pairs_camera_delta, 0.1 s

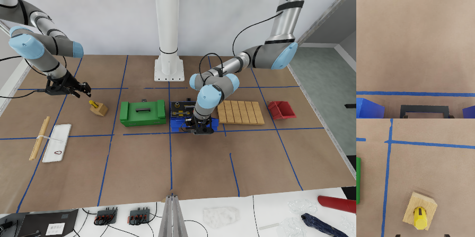R -554 -135 697, -5 41 91, -99 9 -9, 59. L 100 45 689, -4 42 91, -100 3 -6, 52. Camera 807, 5 -42 -91

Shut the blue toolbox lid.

R: position x=+0 y=+0 z=+0 grip=-1 | L: position x=+0 y=-1 z=+1 rotation rx=+0.0 ry=+0.0 rz=+0.0
